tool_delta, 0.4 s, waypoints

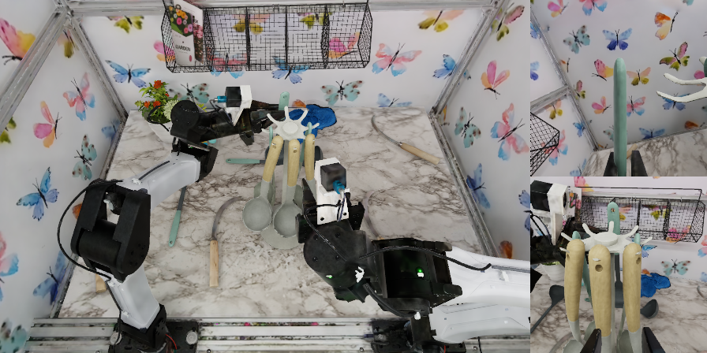R 75 454 294, -19 15 97, 98 -1 20, 29. L 24 461 483, 97 -22 7, 15 34 -93, 7. Camera 835, -2 83 56, 100 2 0

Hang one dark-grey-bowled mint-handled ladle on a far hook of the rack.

R499500501500500500501 L495508498496499500493
